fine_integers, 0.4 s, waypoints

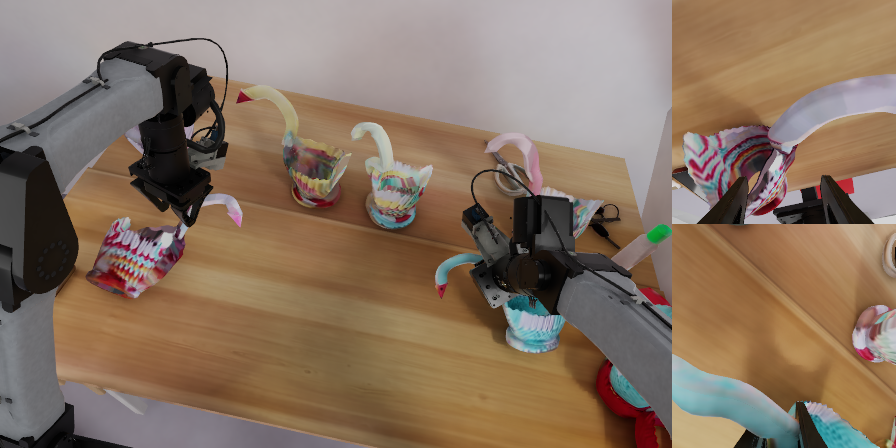R 396 -257 100, 50 -1 -87, 57 -75 34, 21. L 363 269 128, -16 1 -99, -34 -94 4, 53. Camera -3 -1 715, 57 2 -82, 18 -98 10
39599,-25684,9972,26773,10043,7092,2114,36289,26866,12812,30676,-5359,-2427,5301

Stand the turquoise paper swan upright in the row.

40251,-23757,12933,25084,11731,11655,1896,36322,26846,12833,30687,-5343,-2402,5392
